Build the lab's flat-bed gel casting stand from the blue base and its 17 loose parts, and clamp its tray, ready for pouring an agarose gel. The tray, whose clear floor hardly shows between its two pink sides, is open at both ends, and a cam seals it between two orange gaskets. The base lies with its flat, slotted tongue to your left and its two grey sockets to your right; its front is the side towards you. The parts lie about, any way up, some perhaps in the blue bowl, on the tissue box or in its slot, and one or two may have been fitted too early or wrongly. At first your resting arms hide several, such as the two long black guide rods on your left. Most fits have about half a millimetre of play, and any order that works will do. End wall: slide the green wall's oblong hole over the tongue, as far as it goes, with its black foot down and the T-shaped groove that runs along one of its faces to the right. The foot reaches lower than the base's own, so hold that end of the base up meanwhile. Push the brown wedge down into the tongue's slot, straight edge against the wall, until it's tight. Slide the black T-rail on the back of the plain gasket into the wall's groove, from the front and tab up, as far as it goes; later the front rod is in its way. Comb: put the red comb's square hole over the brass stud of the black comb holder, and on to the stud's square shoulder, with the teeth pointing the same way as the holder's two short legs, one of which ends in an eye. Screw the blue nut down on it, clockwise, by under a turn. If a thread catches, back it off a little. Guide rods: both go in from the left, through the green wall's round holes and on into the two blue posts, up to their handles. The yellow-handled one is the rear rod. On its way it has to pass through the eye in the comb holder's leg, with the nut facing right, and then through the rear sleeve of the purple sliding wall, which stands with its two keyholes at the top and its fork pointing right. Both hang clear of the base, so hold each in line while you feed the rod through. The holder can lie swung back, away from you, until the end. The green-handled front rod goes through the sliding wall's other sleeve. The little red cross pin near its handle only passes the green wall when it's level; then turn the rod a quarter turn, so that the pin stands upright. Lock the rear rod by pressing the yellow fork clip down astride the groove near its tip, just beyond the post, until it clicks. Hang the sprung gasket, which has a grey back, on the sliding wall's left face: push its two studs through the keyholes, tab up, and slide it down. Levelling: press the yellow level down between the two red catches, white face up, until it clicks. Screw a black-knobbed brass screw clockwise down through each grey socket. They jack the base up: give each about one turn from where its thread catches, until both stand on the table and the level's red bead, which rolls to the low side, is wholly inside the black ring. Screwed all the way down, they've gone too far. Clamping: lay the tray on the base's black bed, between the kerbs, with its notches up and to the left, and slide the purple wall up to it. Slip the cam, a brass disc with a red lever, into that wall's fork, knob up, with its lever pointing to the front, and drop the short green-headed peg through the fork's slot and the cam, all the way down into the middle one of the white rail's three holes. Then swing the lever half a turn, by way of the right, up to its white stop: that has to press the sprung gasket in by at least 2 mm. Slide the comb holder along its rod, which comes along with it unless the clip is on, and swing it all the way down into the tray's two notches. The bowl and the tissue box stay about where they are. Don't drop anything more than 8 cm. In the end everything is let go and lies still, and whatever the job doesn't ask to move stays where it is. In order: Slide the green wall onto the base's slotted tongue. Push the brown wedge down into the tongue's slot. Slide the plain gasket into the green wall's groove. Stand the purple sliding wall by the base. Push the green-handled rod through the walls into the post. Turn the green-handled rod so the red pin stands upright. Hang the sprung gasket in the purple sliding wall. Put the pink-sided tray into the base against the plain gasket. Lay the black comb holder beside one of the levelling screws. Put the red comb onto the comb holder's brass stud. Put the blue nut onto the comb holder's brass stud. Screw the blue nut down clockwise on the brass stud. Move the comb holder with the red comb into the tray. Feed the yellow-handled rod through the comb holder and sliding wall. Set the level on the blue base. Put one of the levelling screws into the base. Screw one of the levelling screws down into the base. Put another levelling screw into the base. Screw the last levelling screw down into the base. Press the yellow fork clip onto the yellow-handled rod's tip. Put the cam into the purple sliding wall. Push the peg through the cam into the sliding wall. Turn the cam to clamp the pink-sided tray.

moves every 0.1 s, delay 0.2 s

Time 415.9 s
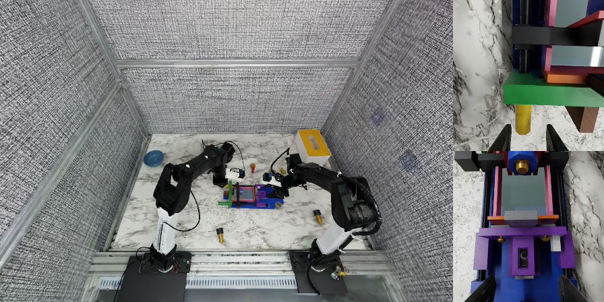C550 R550705360437577503507502600058 L493706369508600502507502400031

R536505542476528459500 L469484494506430496500
R537509541478532457500 L469487493507427494500
R533509539483533456500 L471488495508426493500
R527513532489528462500 L472489495509429491500
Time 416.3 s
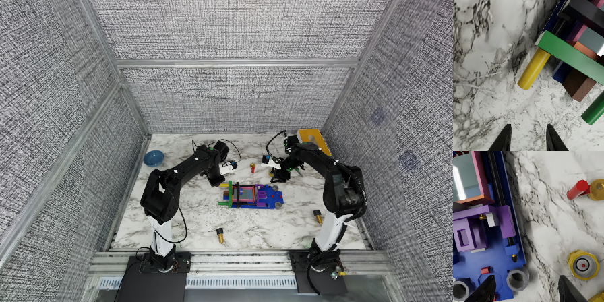C550 R558702380465594503533509594058 L484700365505599509562505422031

R521515528493524468500 L472489495510431491500
R512518514495514480500 L475489494509442492500
R504518506496507490500 L479488495509451493500
R502513497496502495500 L486488500507469495500
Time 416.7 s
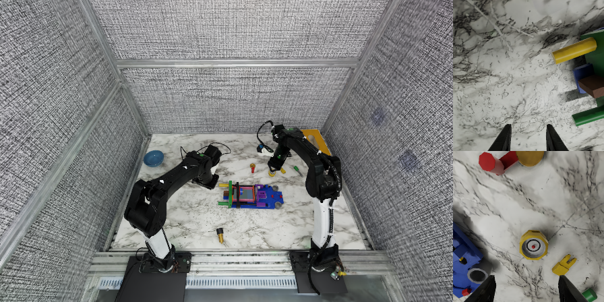C550 R562705394496600504556499583058 L476697359501598518597503474031

R500508498497500497500 L491489503506483498500
R500507498497500498500 L495493505504492499500
R499507498497499498500 L496497504503495500500
R499507498497499498500 L496497504503497501500
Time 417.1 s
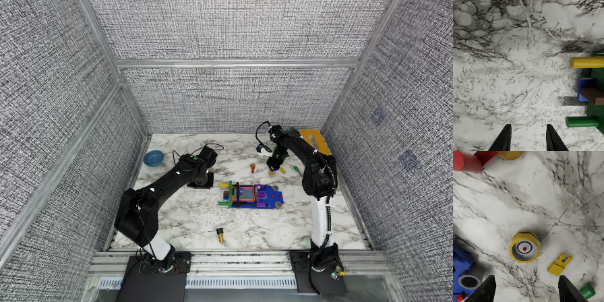C550 R563706394499600503558498582058 L473694358501598522600500497031

R499507498497499498500 L496497504503497501500
R499506497 L496497504503497501500
R499503498 L496497504503497501500
L497498504502498501500
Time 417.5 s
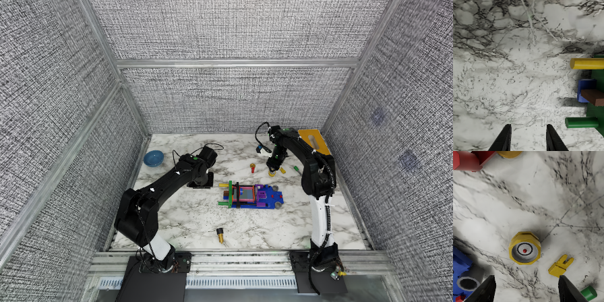C550 R563708393500600501557499582058 L473694358501597522600500498031

L498499503
L499500503
L500500502
hold
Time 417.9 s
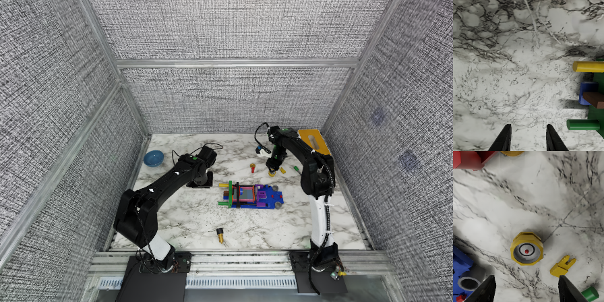C550 R563708393501600500557499582058 L472693359499597524600501500031

L501500502
L502500501
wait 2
R500512504502499502500
R500524508504499503500
R501532505503499503500
R501532504502499502500
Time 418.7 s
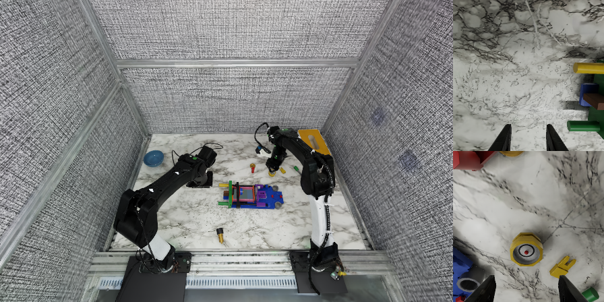C550 R563711393500600501557499582058 L472693359499597524600501500031

R500522503501499502500
R500515501
R501508499
R501505499
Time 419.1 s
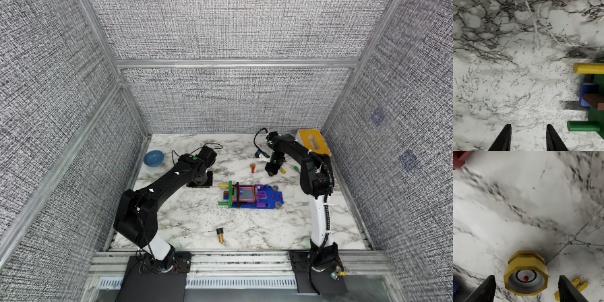C550 R563718393500600501557499582058 L472693359499597524600501500031

R501502500
hold
hold
hold
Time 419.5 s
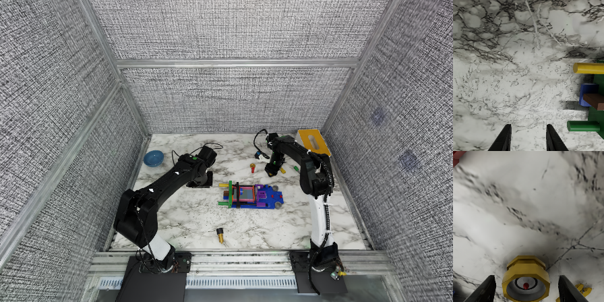C550 R563719393500600501557499582058 L472693359499597524600501500031

hold
hold
R501497501
R501496501
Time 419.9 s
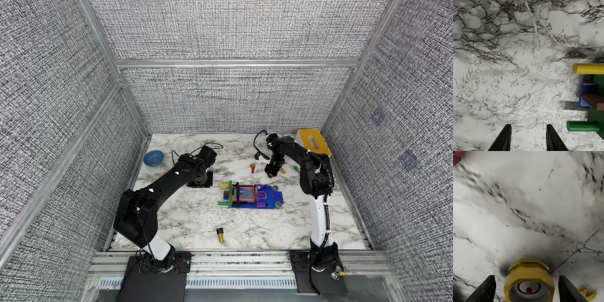C550 R562720393499600501556500583058 L472693359499597524600501500031

R500496501
R500496501
R500496501
R500496501
R500496501500500500475
R500496501500500500475
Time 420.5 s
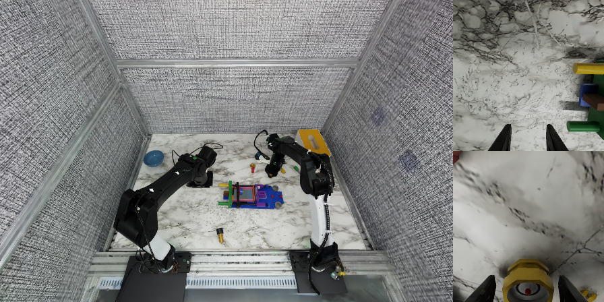C550 R563721393499600501556500583058 L472693359499597524600501500031

R500496501500500500486
R500497501500500500495
R500497501500501500495
R500497501500500500495
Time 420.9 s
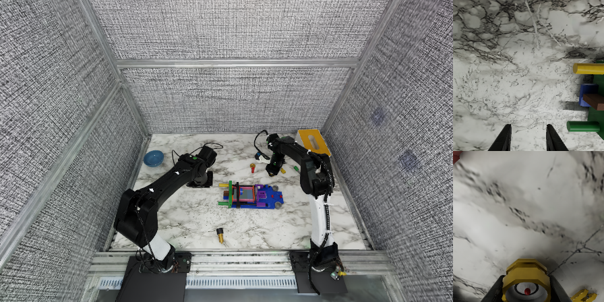C550 R563720393499600500556500583038 L472693359499597524600501500031

R500487497499501500505
R500477493498502500500
R497466483499505500500
R494460474501509501500
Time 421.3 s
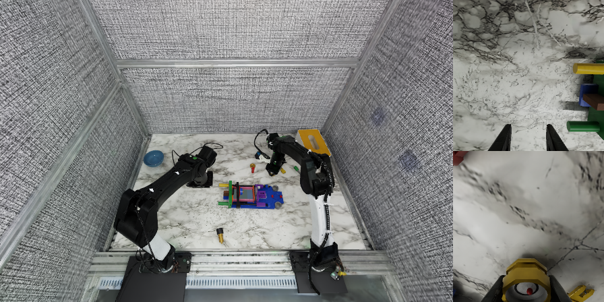C550 R563718392499600500556501583038 L472693359499597524600501500031

R493465453502513502500
R493476434501517503500
R493497425500516504500
R494511431501516504500
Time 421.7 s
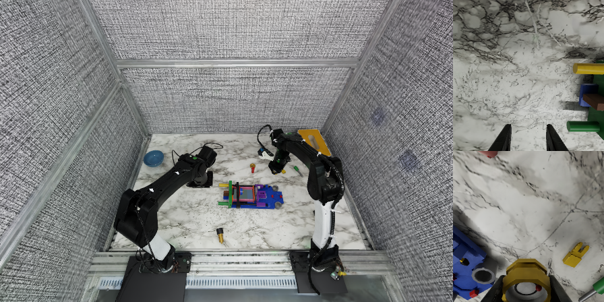C550 R563704380498600502564500577038 L472693359499597524600501500031

R496524451502512503500
R496531469502508502500
R496530488501504501500
R496526497500501500500
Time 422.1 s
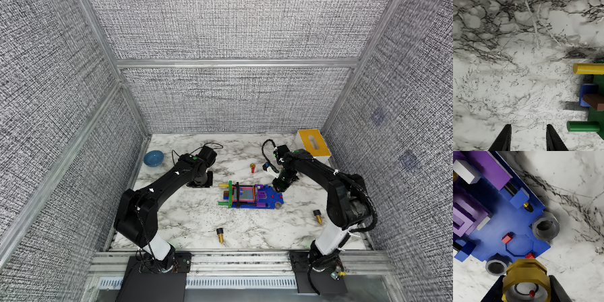C550 R564707358496600501572502569038 L472693359499597524600501500031

R495517502
R496514501
R497514497
R498514496497500499500
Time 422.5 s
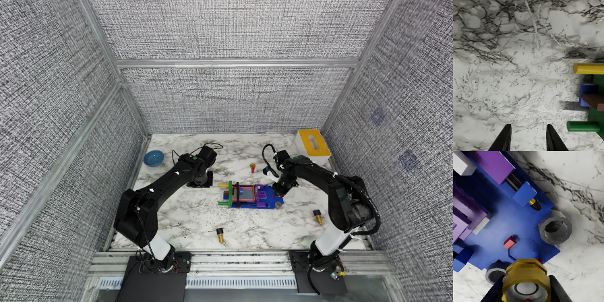C550 R564710358495600503573501568038 L472693359499597524600501500031

R498514495497500499500
R498514495497500499500
R498513495497500499500
R498508498
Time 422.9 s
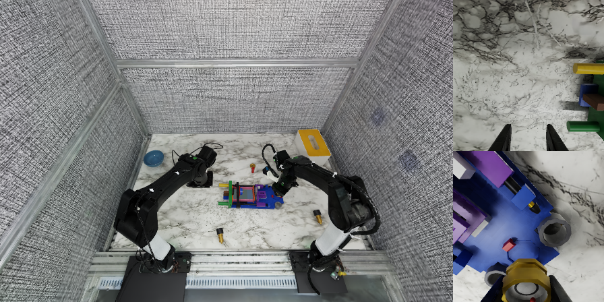C550 R563711357495600503573502568038 L472693359499597524600501500031

R499504500
hold
hold
hold
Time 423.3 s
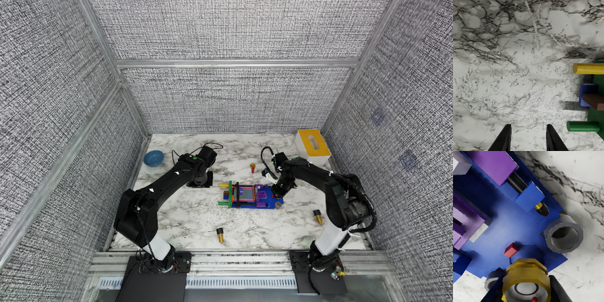C550 R563713357496600501573502568038 L472693359499597524600501500031

hold
hold
hold
hold
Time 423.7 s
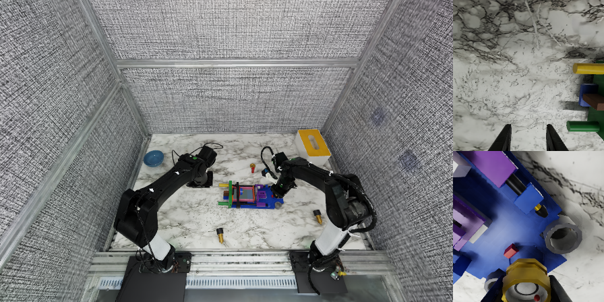C550 R563713357496600501573502568038 L472693359499597524600501500031

R500502499
R500505500501499500500
R500505500
R500503501
R499501502
R499501502
hold
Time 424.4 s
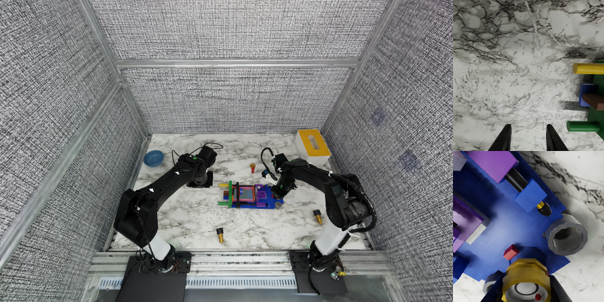C550 R563715356496600501573502568038 L472693359499597524600501500031

R500502501
R500503500
R500503500
R500504500
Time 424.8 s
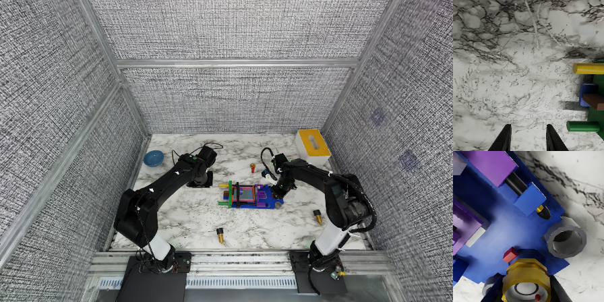C550 R563715357496600502573502568038 L472693359499597524600501500031

R500504500
R500504500
R500504500
R500504500
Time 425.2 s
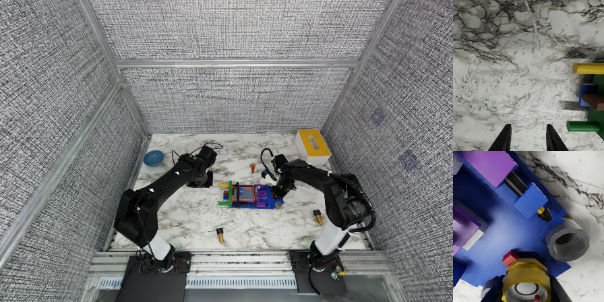C550 R563716356496600502573502568038 L472693359499597524600501500031

R500506500
R500508500
R501511499499500500500
R501510499
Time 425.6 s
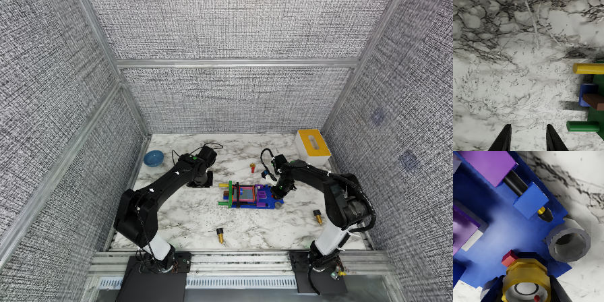C550 R563717357496600502573502568038 L472693359499597524600501500031

R501508498
R501504498
R501503498
R501503498
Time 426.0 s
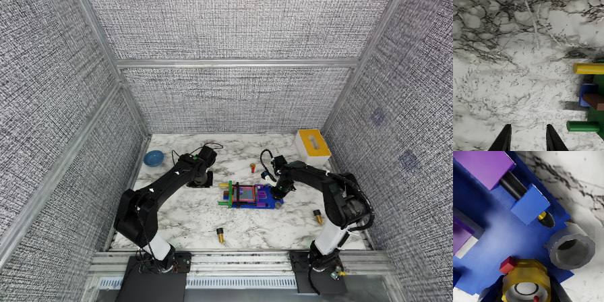C550 R563718357496600502573502568038 L472693359499597524600501500031

R501503498
R501503498
R501503498
R501503498
R501503498
R501503498
R501503498
R501503498
R501503498
R501503498
R501502499 L506497490497498498500
R501500500500500500500 L513494480494496496500
L524499465489492494519
L533505452485490492519
R500500500500500500525 L536515437481487493510
R500500500500500500525 L535522427479485494500
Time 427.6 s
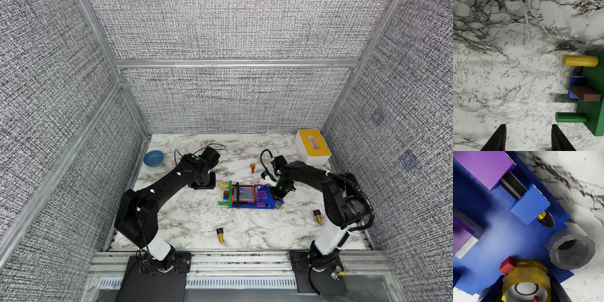C550 R563718357496600502573502568038 L479692353504598518600495504049

R503487497499501499515 L527530421477485498500
R500500500500500500500 L500500500500500500500
L500500500500500500500
R499499503 L497496510
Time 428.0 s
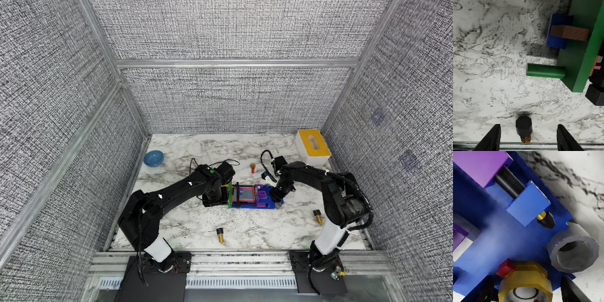C550 R563719356496600500573503568062 L491698334507600502599493511049

L501505492499502502500
L499505491498502502500
L496505494
L496505494
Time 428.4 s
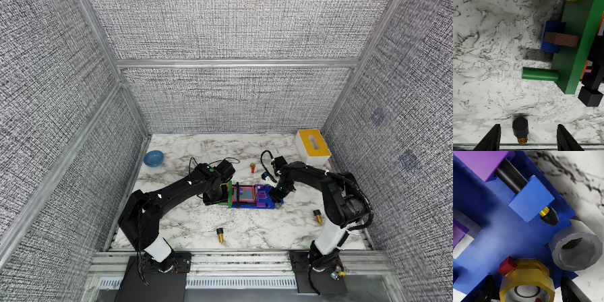C550 R563719356496600500573503568062 L490696339509599506599490511049

R502488497499500500500 L497503483494498503500
R504476494497500499500 L498501472491495503500
R505464497499505499500 L501511455487493503500
R505454501502509499500 L502521444485492503500
R509452509509524500500 L499531442485493504500
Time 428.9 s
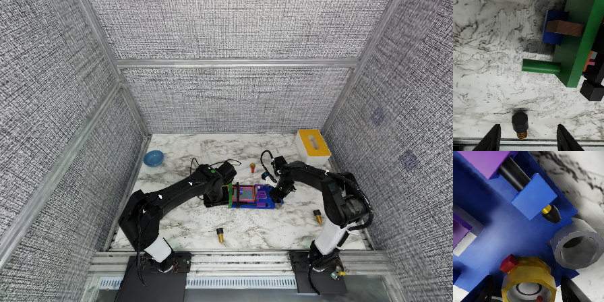C550 R563718355497600497573504568062 L492697333508600501599492514049

R513452516515538500500 L499532448488493503500
R520453518519550501500 L498523467493496502500
R524453519521558503500 L498515482497498501500
R523456515519552504500 L500506494
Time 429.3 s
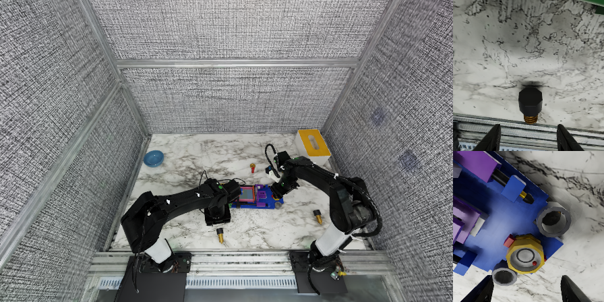C550 R565707357496600506588501547062 L490709315500599486598503517049

R522460510516544504500 L500502497
R515467508512527502500 L499501497
R511472506509515500500 L498500497
R508477505507508499500 L497500497
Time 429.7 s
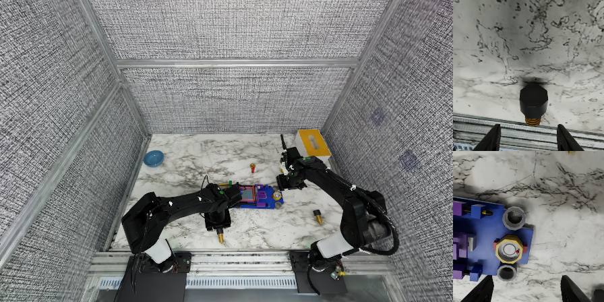C550 R570698359498598520600501506062 L490710315501599486598502518049

R507479506507505499500 L497500497
R506479507507504499500 L498499497
R506479508508504499500 L499499498
R506479508507503499500 L499498498
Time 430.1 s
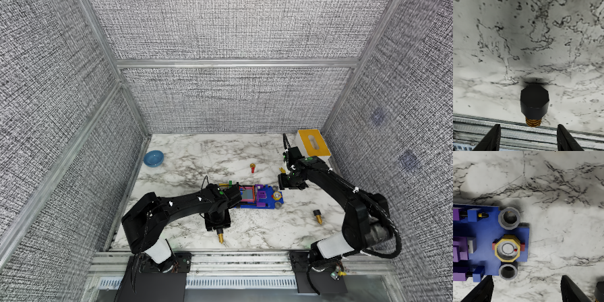C550 R570698359499598520600501503062 L490710314500599486598503518049

R506479508508503499500 L499498499
R505481507507503499500
R503488504504502499500
R502496502
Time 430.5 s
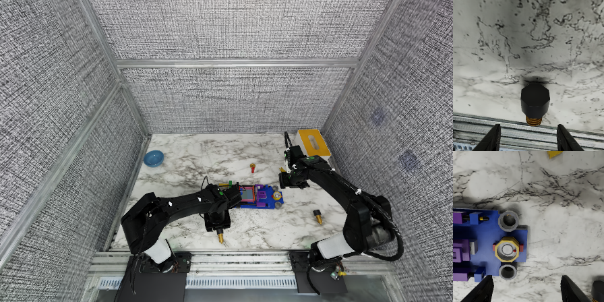C550 R571693360499597525600500501062 L490710314501599486598502518049

hold
R500502500
R500502500
R499502500
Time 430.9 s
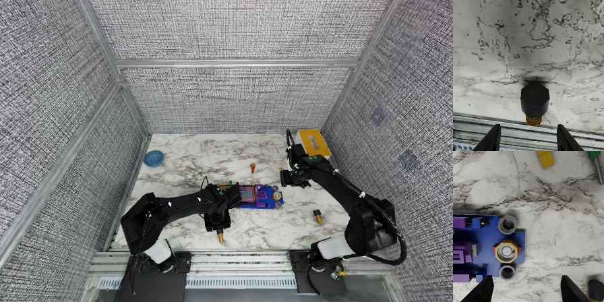C550 R572692361500596527600500500062 L490710314501599486598502518049

R499502500
R499502500
R499502500
hold
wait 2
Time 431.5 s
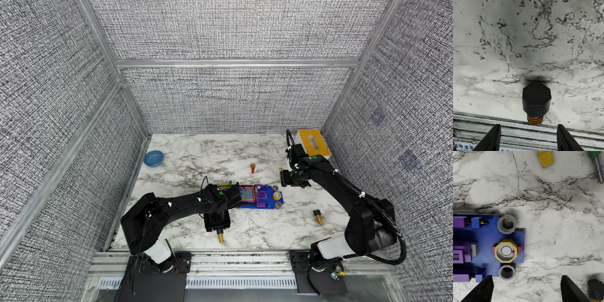C550 R572692361501596526600499499062 L490710314500599485598503518049

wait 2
L507511506501500496500
L514521512503499493500
L512529509502500494500
L508532503501501497500
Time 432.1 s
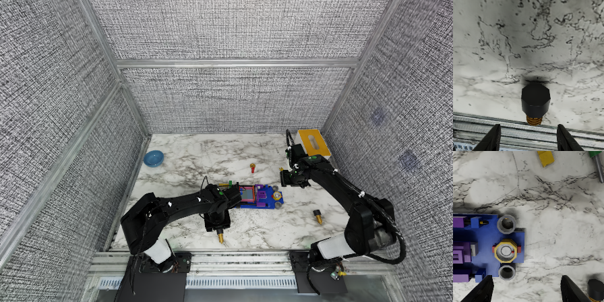C550 R572692361501597526600499499062 L491711314502599487598500518049

L503526500500501500500
L500518499
L501512501
L500509501
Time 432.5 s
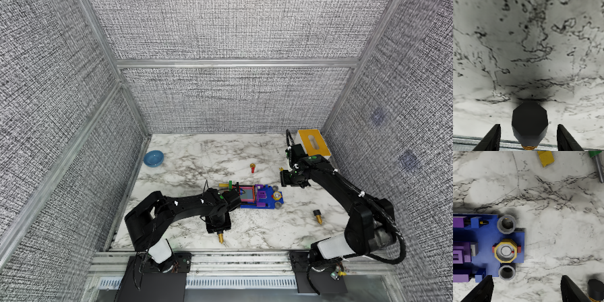C550 R572692361501597526600499499062 L491718314503599487598499518049

L501507501
L501507501
L500507500
L500507500
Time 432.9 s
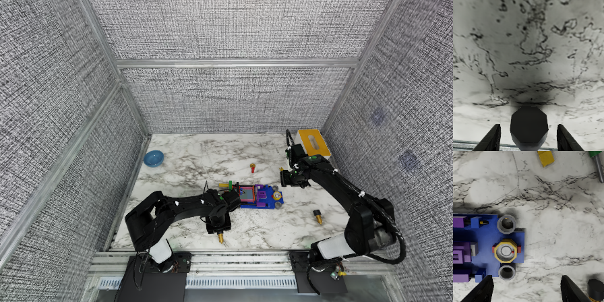C550 R572692361501597526600499499062 L491718314504599487598498518049

L500506500
L500505500
L500503500
hold
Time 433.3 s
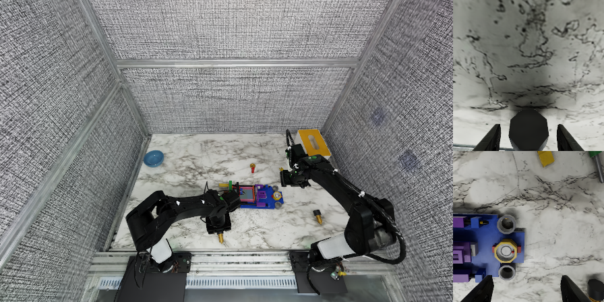C550 R572692361501597526600499499062 L492720315504599487598499518049

hold
hold
hold
L500500500499500501460
L500500500499500501460
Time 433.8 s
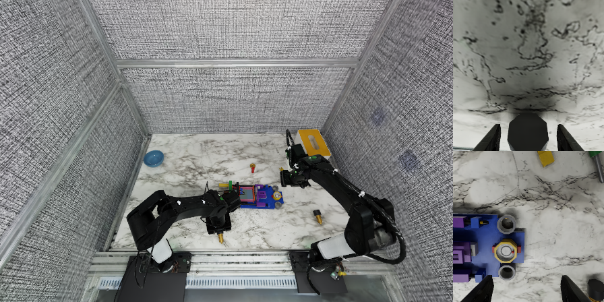C550 R572692361501597526600499499062 L492720315504599487598499518049

L500499500499500501469
L500499500500500501471
L500499500500500500471
L500499500500500500471
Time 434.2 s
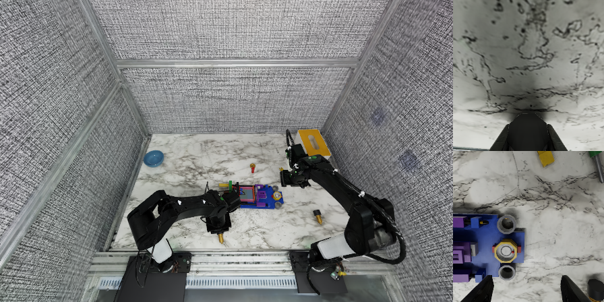C550 R572692361501597526600499499062 L492720314504599486598499518030

R510491498499497500500 L498486499499501502490
R520482495497494500500 L495472499499502503490
R540474494497494500500 L509456511505508499490
R553470492498495500500 L522445522511513493490
R543473492499497500500 L544443538522521486490
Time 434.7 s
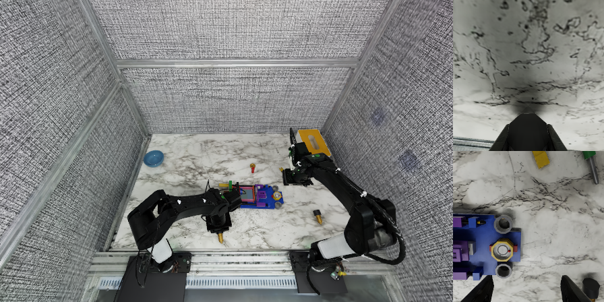C550 R577689362500597525600501500062 L492716315501599485598501517030

R526475494501498500500 L558447548530526482490
R506483494501497500500 L567456550535529481490
R500491493500497500500 L573462552538529480490
R499495492 L578465551540527480490
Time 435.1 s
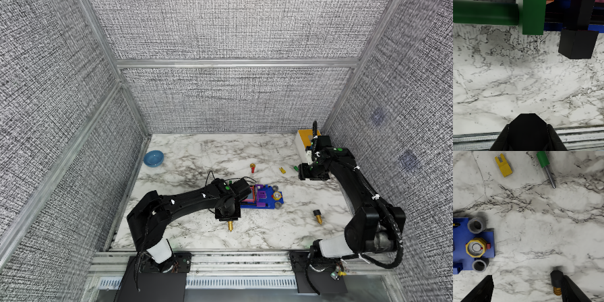C550 R590682363501596526600500497062 L508700326516599505599485494030

R499495494 L582464551542526479490
R499494495 L586457550545524478490
R499494495 L589450548548522476490
R499495496 L590443544551519474490
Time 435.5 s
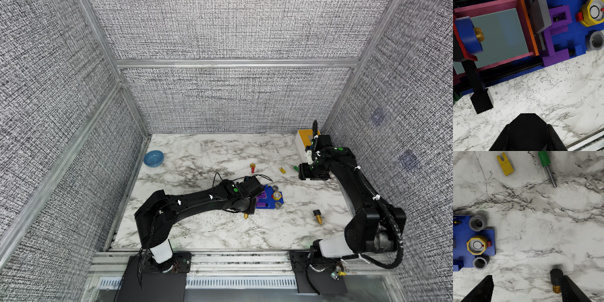C550 R590682362501597525600500498062 L528697336534590528589479461030

R500496498 L590438541554517473490
R500498499 L583439533555512471490
L574443526555509470490
L553463516547505473490
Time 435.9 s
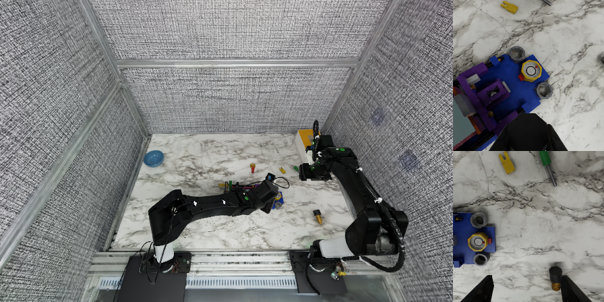C550 R590680361500597526600500499062 L552692344556566550574487434030

L536479509539502475490
L518497506527499480490
L508507504518498483490
L503501505510498487490
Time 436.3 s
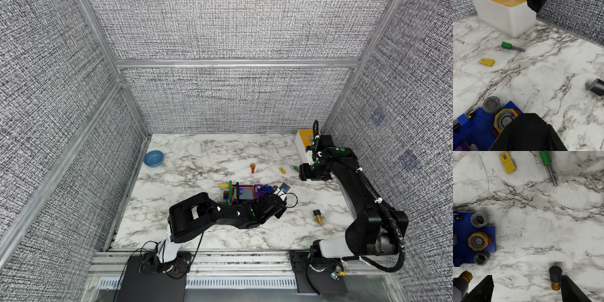C550 R590680361500597526600500500062 L564700344567541562566503425030

L502494506506498490490
L501489504504499492490
L501487504504499493490
L501485504504499493490
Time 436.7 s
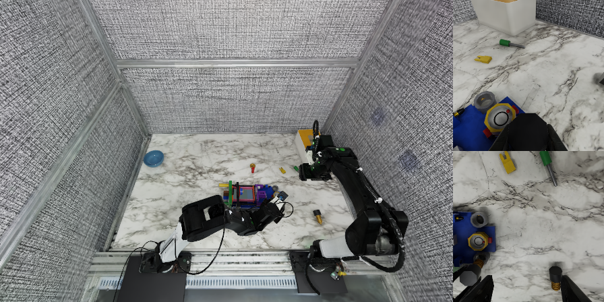C550 R590680361500597526600500500062 L564707344568537564567505426030

L501485504504499493490
L501485504504499493490
L501485504504499493490
L502485504503499494490
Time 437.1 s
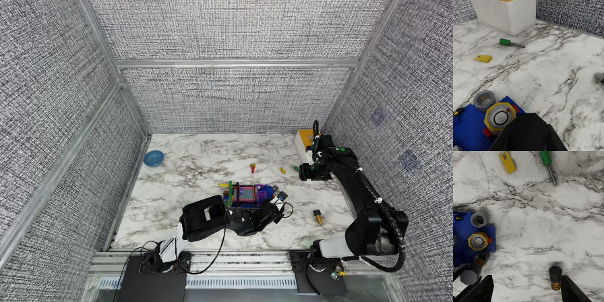C550 R590680361500597526600500500062 L564707344568536564567504426030

L502486504503499494490
L502486504503499495490
L502488503502499496490
L501492502501499497490
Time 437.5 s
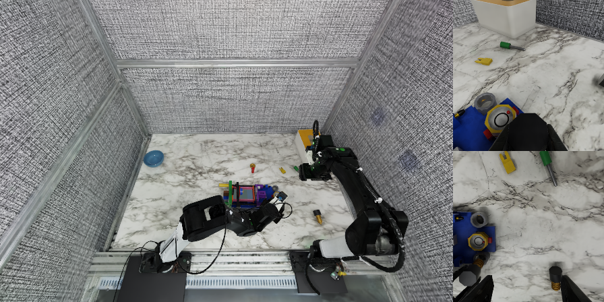C550 R590680361500597526600500500062 L564705345569533564567504426030

L501495501
L501496500
L501497500
hold
